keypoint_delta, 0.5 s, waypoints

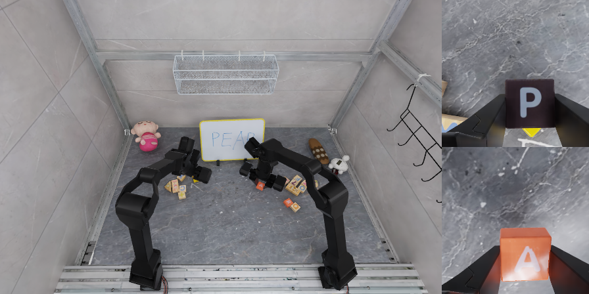R 178 819 473, 2 100 -3, 87 -4 -49, 25. L -114 817 534, 18 91 38, 92 -2 -40, 26. Camera 864, 1 76 64, 100 -1 0

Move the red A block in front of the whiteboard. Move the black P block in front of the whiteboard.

R474501497521499485482500517 L520500469459499521504498495
